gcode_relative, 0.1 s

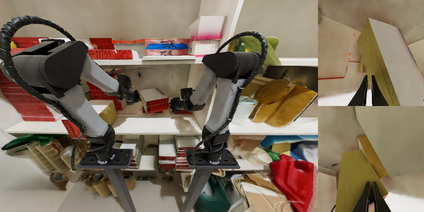R 361 -76 79, 74 53 -40, -40 -12 -91, 10. L 357 143 118, 73 -35 -58, 0 -86 51, 10. Camera -247 0 413, 87 0 -49, 0 -100 0

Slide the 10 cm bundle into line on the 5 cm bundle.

T1 G91 G1 X-4.2 Y6.6 Z-0.1 A0.6 B0.2 C1.5 S10.2
T2 G91 G1 X0.7 Y-5.2 Z2.0 A-0.5 B-0.3 C-0.6 S10.3
